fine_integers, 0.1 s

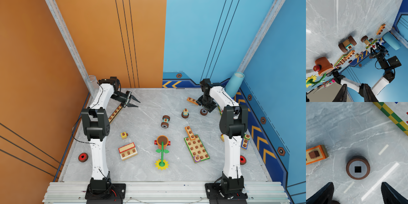R 492 -301 68, 18 -18 -97, -77 -63 -2, 74. L 441 158 178, 1 -82 -58, 72 -40 57, 26. Camera -135 58 871, 65 1 -76, 0 -100 -1
49222,-30097,6764,27405,-13024,3633,7396,44059,15819,17821,20459,8710,-4401,2650

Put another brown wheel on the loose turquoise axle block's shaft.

48954,-30294,5687,27189,-12968,3364,7504,44073,15828,17838,20463,8707,-4380,2684
